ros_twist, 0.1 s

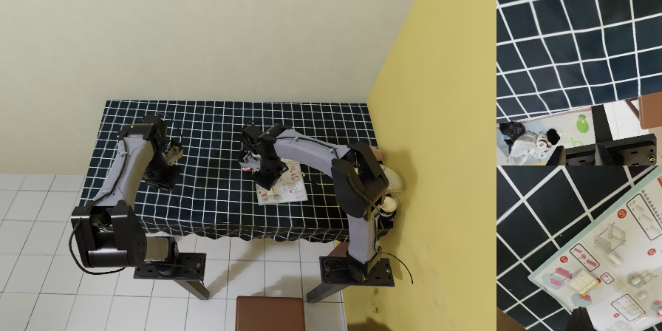R 258 -14 64, 1 1 -100, 83 -55 1, 0. L 201 292 137, -1 0 -100, -25 -97 0, 25. Camera -174 30 879, 52 2 -85, 3 -100 -1

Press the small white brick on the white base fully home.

right_twist: {linear: {x: -0.003, y: -0.003, z: -0.004}, angular: {x: -0.01, y: 0.01, z: 0.71}}
right_gripper: {position: 0.000}
left_twist: {linear: {x: 0.000, y: 0.000, z: 0.000}, angular: {x: 0.00, y: 0.00, z: 0.00}}
left_gripper: {position: 0.026}
